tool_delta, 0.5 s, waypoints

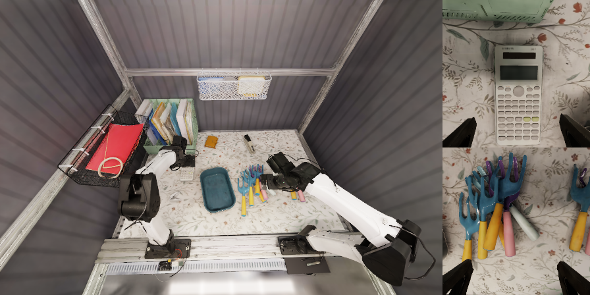R 246 642 295, -1 94 34, 100 1 1, 93. L -226 717 455, -3 94 35, 100 1 6, 94. Camera 796, -1 78 63, 100 1 0

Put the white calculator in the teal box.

R498499496498499500500 L497503502499498501500
